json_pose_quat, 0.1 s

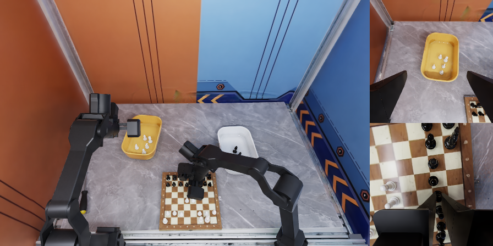R 252 21 37, 3 22 -97, 99 -12 1, 6. L 355 299 282, 65 0 -76, 1 -100 1, 86. Camera -128 55 878, 65 0 -76, 0 -100 0
{"right": {"position": [0.252, 0.021, 0.037], "rotation": [0.072, -0.743, -0.660, -0.085], "gripper": 0.006}, "left": {"position": [0.355, 0.299, 0.282], "rotation": [0.001, 0.937, 0.005, 0.349], "gripper": 0.086}}

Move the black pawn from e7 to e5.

{"right": {"position": [0.251, 0.022, 0.039], "rotation": [0.072, -0.749, -0.653, -0.086], "gripper": 0.002}, "left": {"rotation": [0.000, 0.937, 0.006, 0.349]}}
